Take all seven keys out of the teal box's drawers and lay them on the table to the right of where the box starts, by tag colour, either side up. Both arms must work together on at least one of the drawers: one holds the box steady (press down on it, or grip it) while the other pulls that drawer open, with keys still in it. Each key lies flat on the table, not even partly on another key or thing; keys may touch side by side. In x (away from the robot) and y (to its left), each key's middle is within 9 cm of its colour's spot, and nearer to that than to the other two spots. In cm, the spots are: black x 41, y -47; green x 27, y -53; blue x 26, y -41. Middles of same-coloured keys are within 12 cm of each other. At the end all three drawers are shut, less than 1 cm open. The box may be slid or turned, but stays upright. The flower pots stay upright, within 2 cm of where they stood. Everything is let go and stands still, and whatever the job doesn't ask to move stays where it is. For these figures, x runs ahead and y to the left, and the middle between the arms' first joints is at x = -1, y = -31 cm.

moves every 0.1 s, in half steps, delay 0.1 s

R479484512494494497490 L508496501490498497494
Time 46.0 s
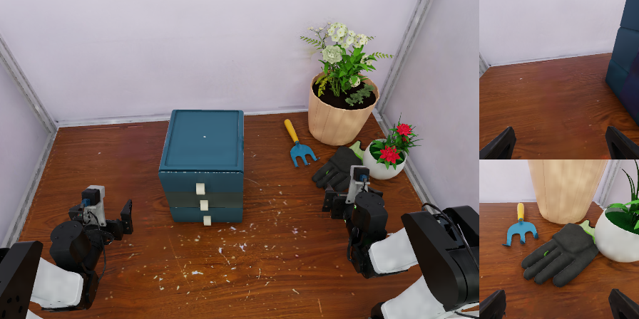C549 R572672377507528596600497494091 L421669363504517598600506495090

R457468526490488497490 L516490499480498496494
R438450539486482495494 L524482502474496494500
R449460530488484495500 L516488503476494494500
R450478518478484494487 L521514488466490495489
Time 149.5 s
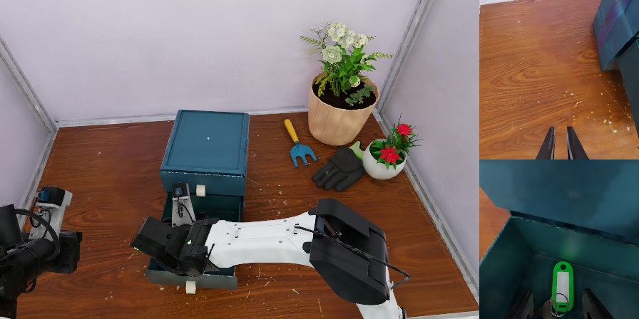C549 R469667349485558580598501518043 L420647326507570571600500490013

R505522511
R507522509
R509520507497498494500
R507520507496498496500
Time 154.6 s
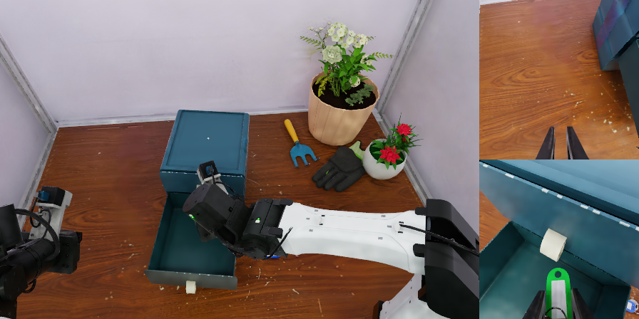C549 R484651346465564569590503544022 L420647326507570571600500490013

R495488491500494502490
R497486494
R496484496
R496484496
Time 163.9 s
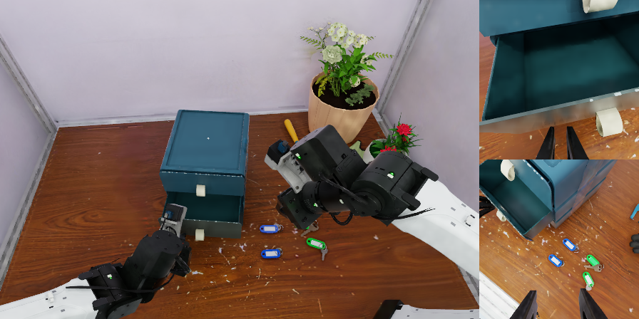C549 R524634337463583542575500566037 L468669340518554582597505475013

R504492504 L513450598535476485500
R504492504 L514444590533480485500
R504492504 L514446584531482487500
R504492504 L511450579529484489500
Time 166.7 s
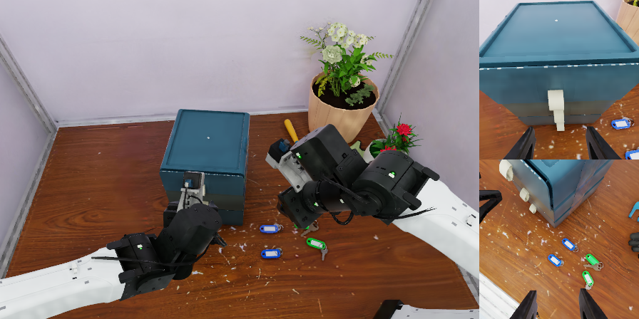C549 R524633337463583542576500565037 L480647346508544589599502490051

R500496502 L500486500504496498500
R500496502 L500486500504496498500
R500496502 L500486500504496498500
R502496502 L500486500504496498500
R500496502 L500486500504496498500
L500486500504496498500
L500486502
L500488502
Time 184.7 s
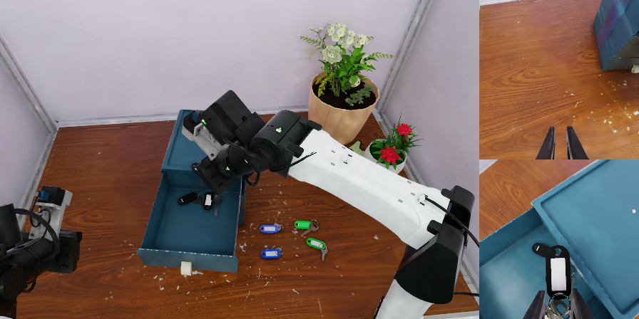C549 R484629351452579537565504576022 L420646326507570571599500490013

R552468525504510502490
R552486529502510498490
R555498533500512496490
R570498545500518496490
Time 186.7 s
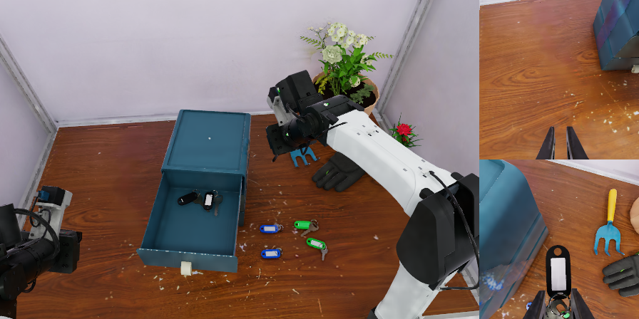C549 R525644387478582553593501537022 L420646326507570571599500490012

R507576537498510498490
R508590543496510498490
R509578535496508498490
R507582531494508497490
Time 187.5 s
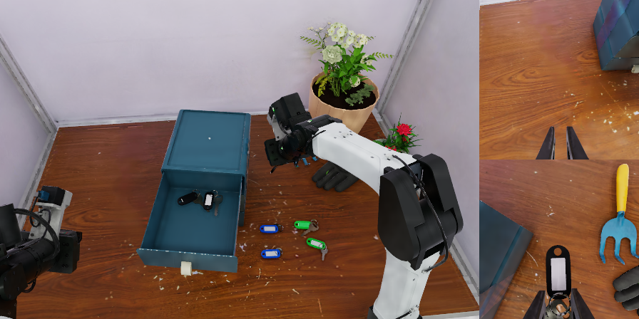C549 R526665394483585550595501531022 L420646326507570571599500490012

R504582520496508498490
R504590522496508498490
R505582514496508498490
R507576511496508498490
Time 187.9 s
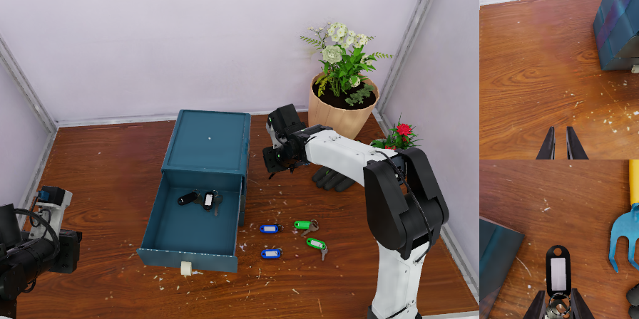C549 R526675397484586549596501529022 L420646326507570571599500490012

R505562512498508498490
R505558512498506498490
R505556509496506498490
R508554503494506497490
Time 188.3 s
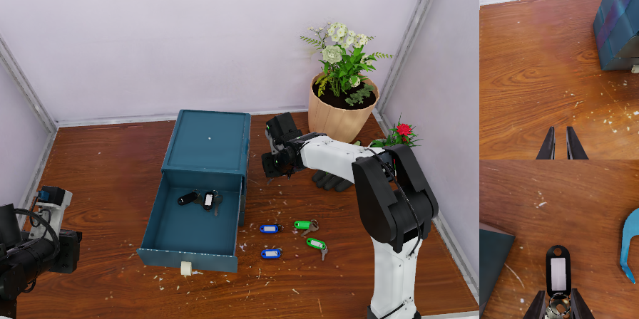C549 R526682398485586549596501528022 L420646326507570571599500490012

R508548503496506498490
R508548501496506496490
R510550501494504495490
R510550499494504495490
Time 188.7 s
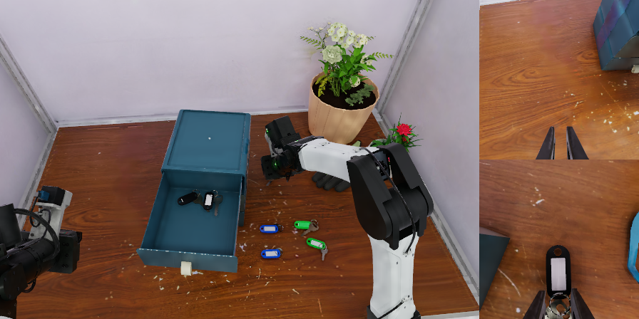C549 R526685399485586549596502526022 L420646326507570571599500490012

R508550499494504495490
R508544499494504495490
R508538499494504495516
R508534497496504496516
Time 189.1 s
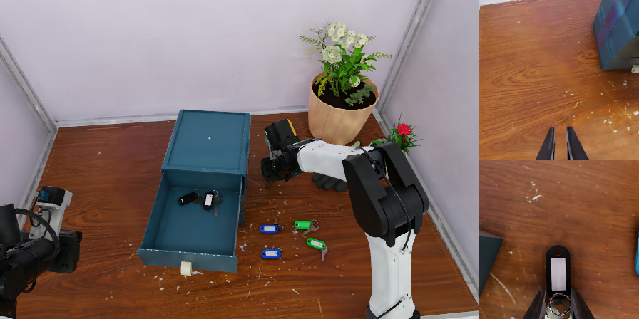C549 R526688399486587548597502526022 L420646326507570571599500490012

R508528497496504498514
R508528497496504498500
R509530495494504495500
R511530495494504495500
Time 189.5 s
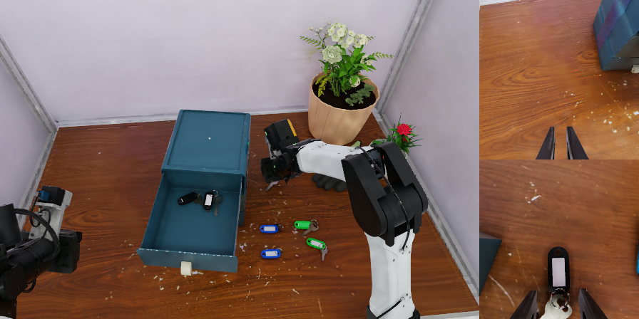C549 R526688399486586549597502525036 L420646326507570571599500490012

R511530495494502495500
R509530495494502495500
R509530493494502495500
R509530495494502495500
R511530495494502495500
R509530495494502495500
R509530495494502495500
R509530495494502495500
R511530495494502495500
R509530495494502495500
R509526495494502495500
R509522495
R509520495
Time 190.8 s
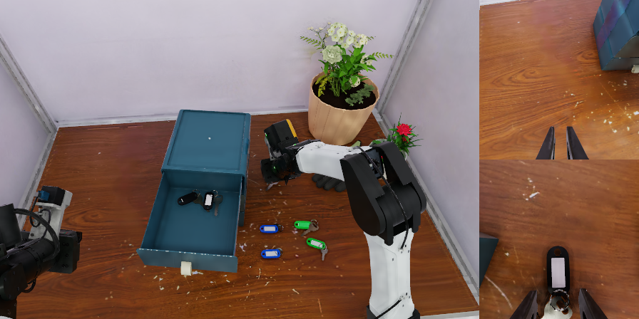C549 R526689399486587548597502525036 L420646326507570571599500490012

R509520495
R509520495
R509520495
R509520495
R506514497
R504508498
R502506498
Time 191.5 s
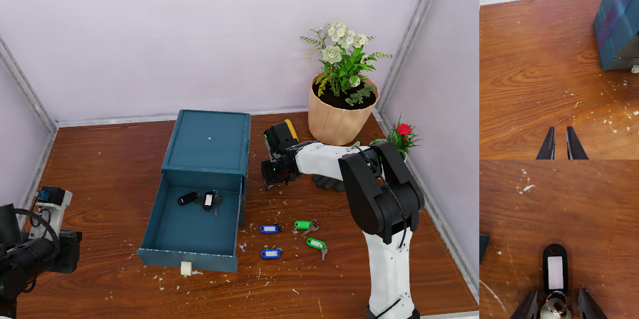C549 R527691399487587547597501525036 L420646326507570571599500490012

R502506498
R502506498
R502504498
R502506498
R502504498
R502504498
R502506498
R502506498
R502506498
R503458494500502500500
R503412490500504502500
R502368482498506502500
R498326480502506504500
R495350488506504505500
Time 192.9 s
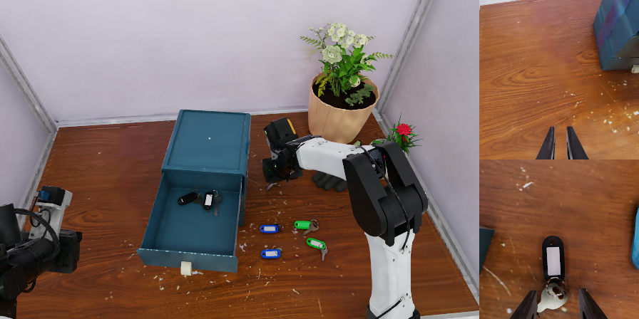C549 R527685397489589544597501523036 L420646326507570571599500490012

R493358471504502502500
R492372453498502500500
R486362436
R476338430500502500500
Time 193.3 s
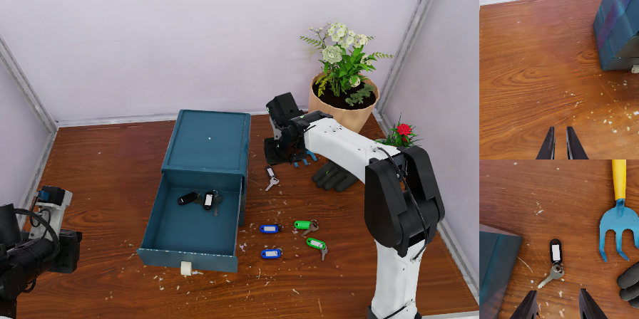C549 R527666396490588546598501520036 L420646326507570571599500490012

R483368442
R484376434502504500500
R485388420
R470378405500506500500
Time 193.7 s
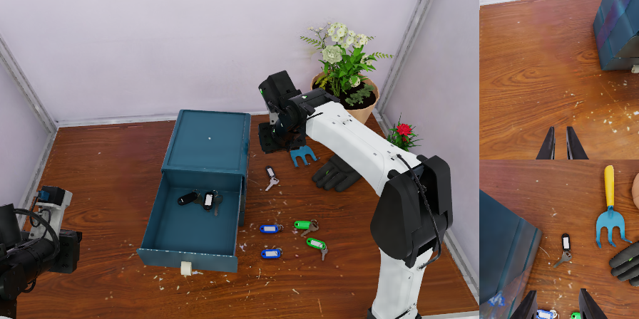C549 R523648390489588547598502519036 L420646326507570571599500490012

R457366394506506505500
R459382396508508505505
R468404405508512505500
R474424415506514505500
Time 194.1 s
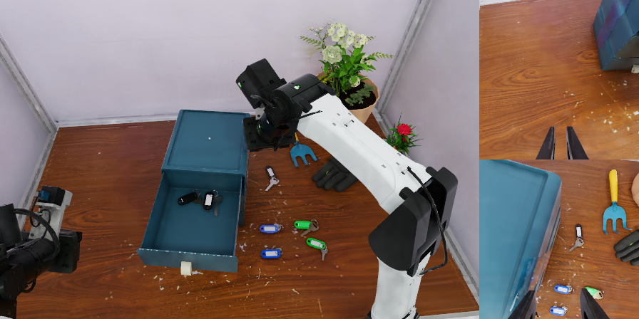C549 R513632377488586549598503519040 L420646326507570571599500490012

R490446439506512505500
R481454442508512505500
R469464441507512507500
R454462432511512507500
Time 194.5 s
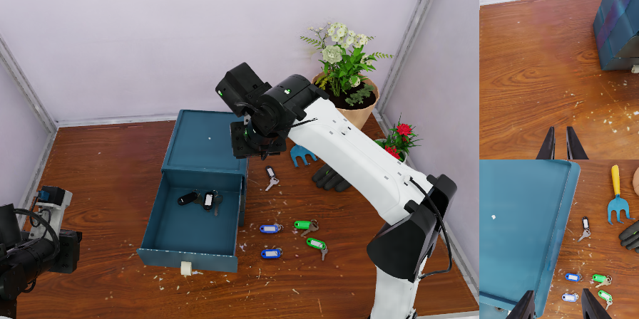C549 R507628368490586550599503515041 L420646326507570571599500490012

R463464446509510509500
R464482455509512507500
R460500458508514505500
R448512453508514503500
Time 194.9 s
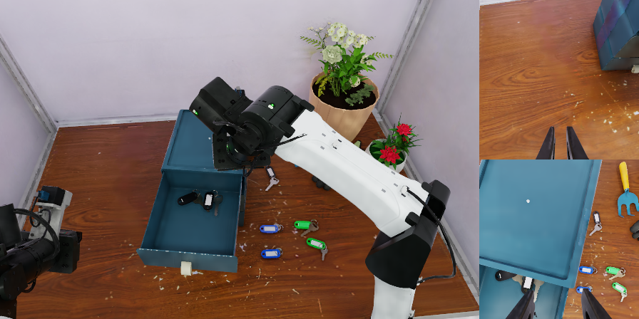C549 R499625359488584553599506512041 L420646326507570571599500490012

R457512460506508501500
R463522466506510501500
R466526473506512499500
R460536472506514499500
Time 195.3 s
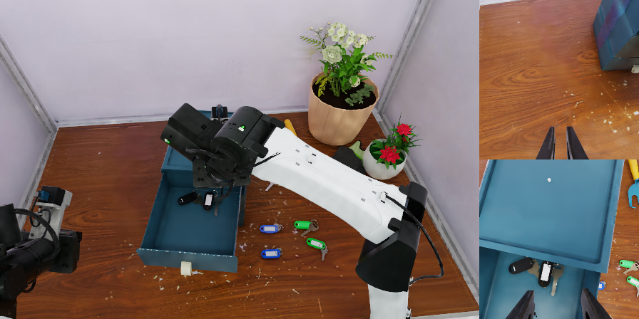C549 R491630353490583555599506510041 L420646326507570571599500490012

R462534472504510498500
R474534482504510496500
R491526491504510496500
R494526495505510494500
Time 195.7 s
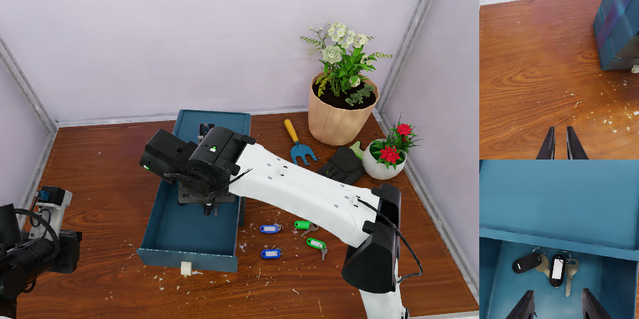C549 R485637349494583555600504505041 L420646326507570571599500490012

R495526493505508494500
R495522493505506494500
R497518492504504496500
R499512494504504496500
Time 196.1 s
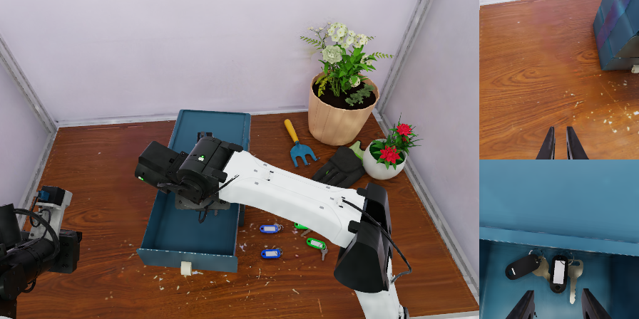C549 R484642349498583555600502501041 L420646326507570571599500490012

R499510494502502496500
R497510494502502496500
R497512494503502494500
R499506492505502494500
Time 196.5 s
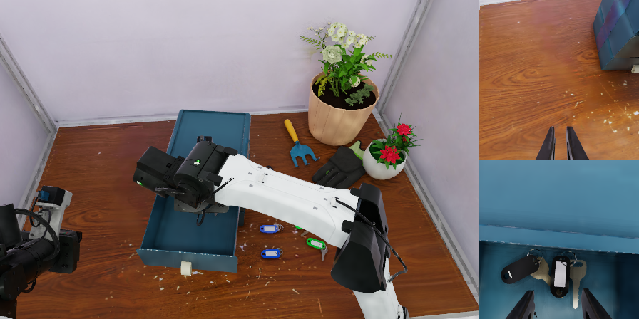C549 R483645349500584555600501499041 L420646326507570571599500490012

R499500492
R501494492
R503492494
R505490494
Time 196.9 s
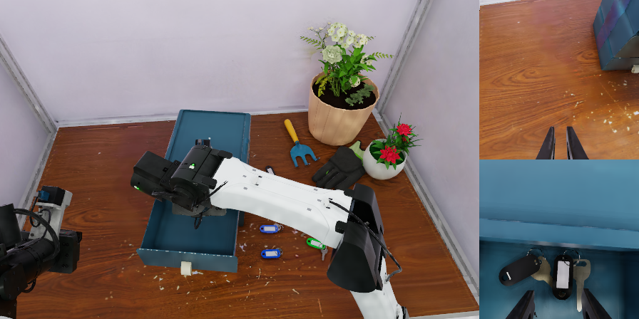C549 R483647349501584555600500498041 L420646326507570571599500490012

R505490494
R505490494
R505492494
R505492494
R505492494
R505492494
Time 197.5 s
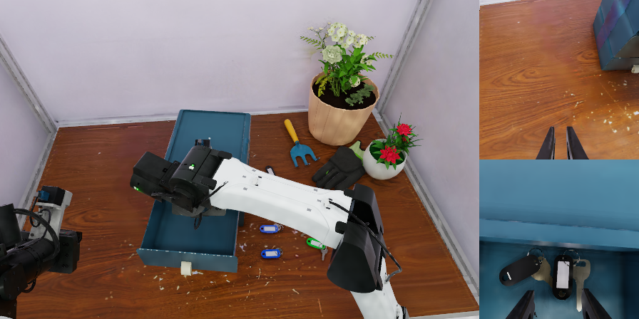C549 R483647349501583556600500498041 L420646326507570571599500490012

R505492494
R505492494
R505502494500496498500
R507508495502494498500
R507512495502492498500
R505504494502492502500
R498488498503490506500
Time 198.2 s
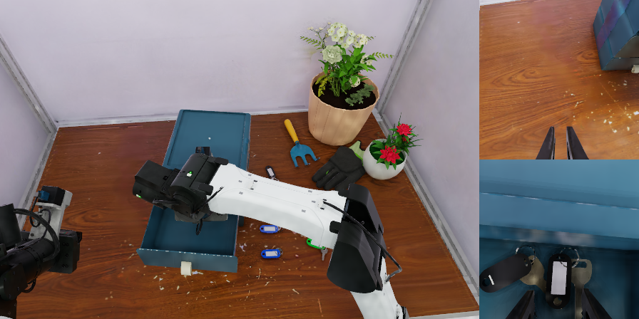C549 R484652348504584555600496499041 L420646326507570571599500490012

R500490496503490508500
R500494496501490506500
R500494496500492504500
R501494494498494502500
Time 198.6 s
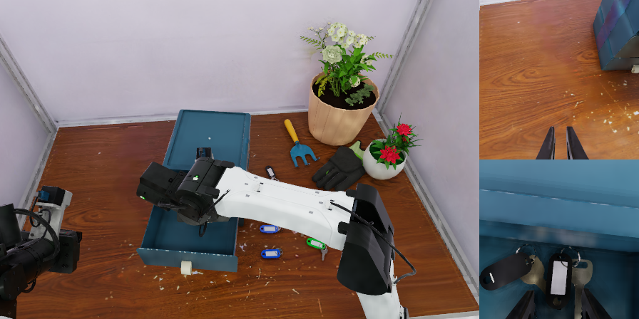C549 R484652348501582557600498502041 L420646326507570571599500490012

R501494494
R501494494
R501494494
R501494494
R501494494
R501494494
R501494494
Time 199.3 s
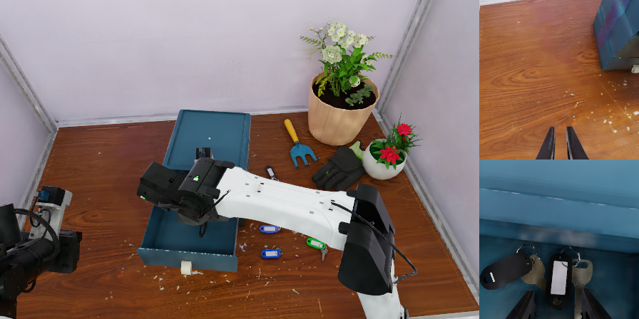C549 R484652348500582557600498502041 L420646326507570571599500490012

R501494494
R500494496
R500494496
R500494498
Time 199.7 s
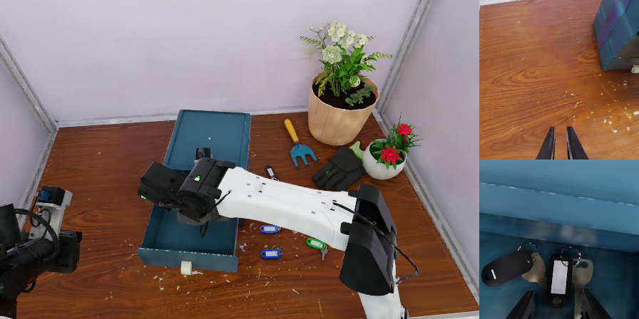C549 R484652348499583556600498504041 L420646326507570571599500490012

R502494498
R502494500
R502494500
R502494500
R502494500
R502494500
R502494500
R502494500
R502504500
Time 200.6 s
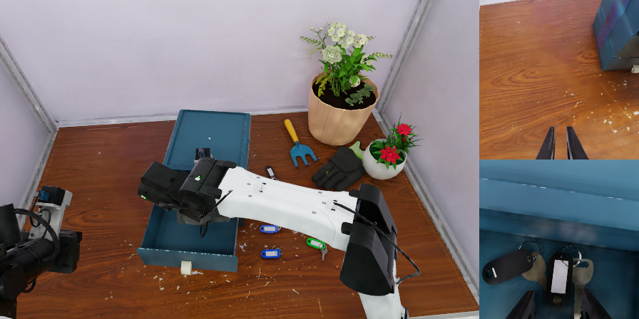C549 R483652348499583555600499504041 L420646326507570571599500490012

R502512502
R502520496
R501524492
R501524492
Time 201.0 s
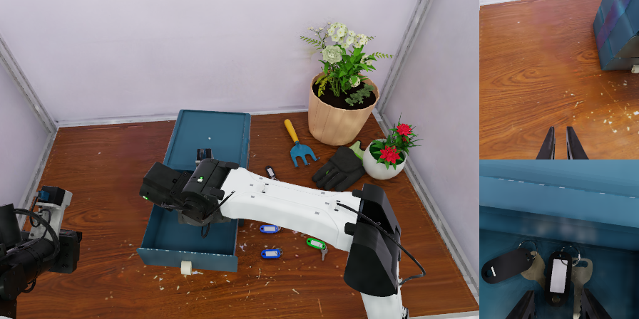C549 R484652347498583556600500504041 L420646326507570571599500490012

R501524492
R501524492499502494460
R501524492499502494460
R499528490497500494472
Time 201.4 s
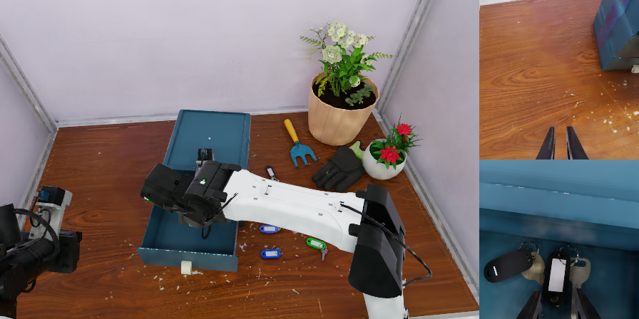C549 R483651348496581558600502504026 L420646326507570571599500490012

R503528492495502493479
R503530492495502493479
R505530492495502491479
R504512496495500491490
R504496502495500491490
R502476498498498496490
R498458496502496502490
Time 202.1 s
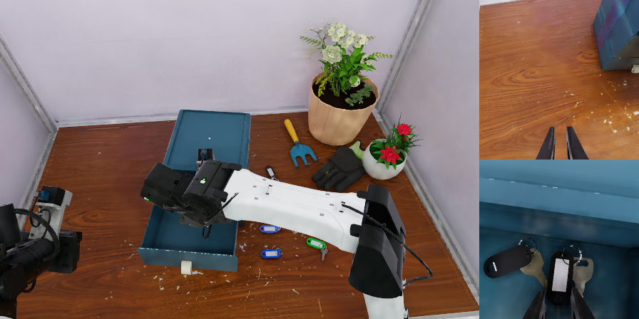C549 R484650347496582557600501505022 L420646326507570571599500490012

R501450490506492505490
R505436488507490507490
R511410489509488513490
R517396489511486515490
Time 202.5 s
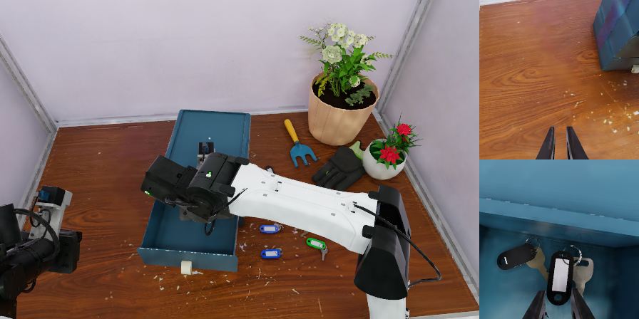C549 R485643346493582558600503507022 L420646326507570571599500490012

R513422493507490511490
R506456497505494507490
R498488500
R494504501
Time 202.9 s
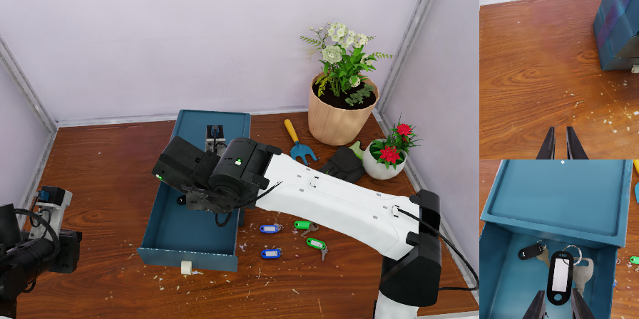C549 R488631344485578560599510512022 L420646326507570571599500490012

R494504501
R494504501
R494504501
R494504503
R494504503
R494504503
R494504503
R494504503
R494504503
R517490514
R540474524
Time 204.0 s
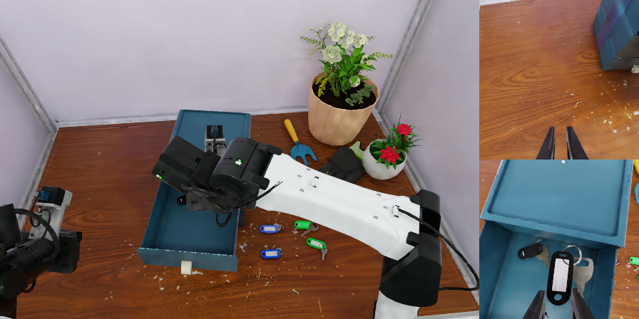C549 R488631344485579560599509513022 L420646326507570571599500490012

R561460532
R558460527
R568462526500498500490
R570474526498496496490
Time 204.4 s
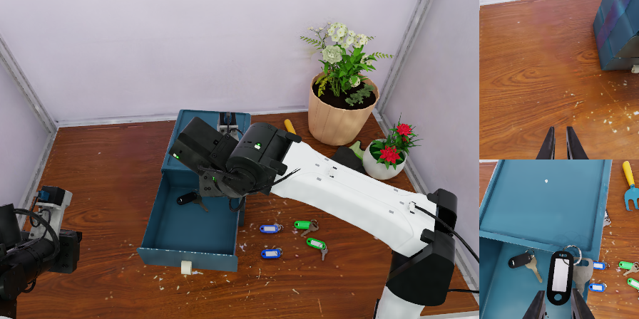C549 R494627350485578561599510512022 L420646326507570571599500490012

R579484533497496494490
R562490526497498494490
R556508525497496494490
R552526529495496491490
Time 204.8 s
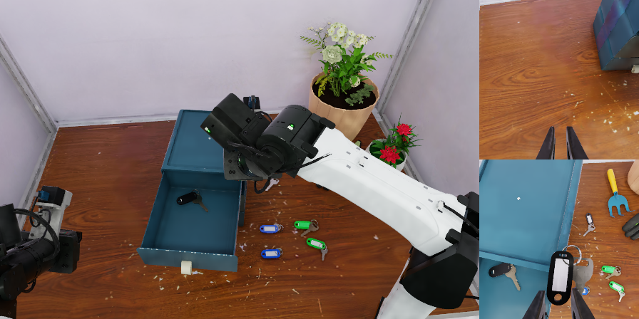C549 R505624356488579560599507510022 L420646326507570571599500490012

R559542537493496491490
R541524534
R529528531500496500490
R521536530502496502490
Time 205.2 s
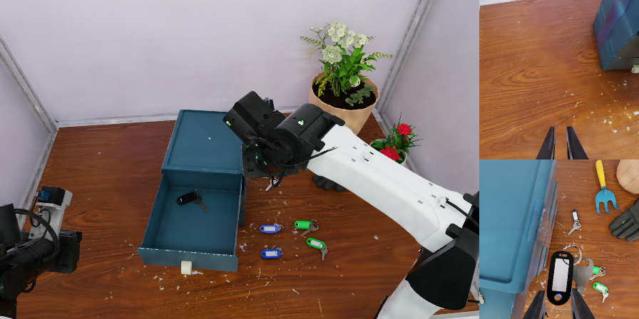C549 R514631361494583556600500510022 L420646326507570571599500490012

R529554535500498502490
R523538532
R519538532504498504490
R515540533505498507490
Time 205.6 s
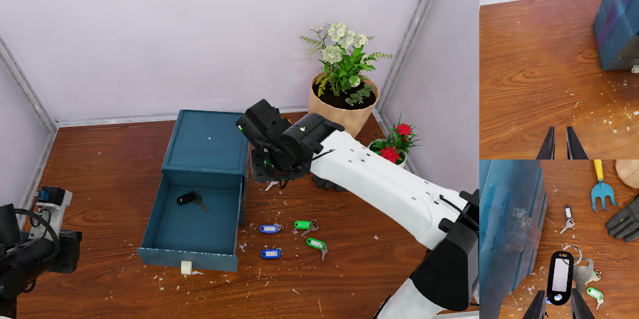C549 R520641365497584553599497510022 L420646326507570571599500490012

R525556536504500504490
R519538532505500507490
R517536534507498507490
R517540536509498509490
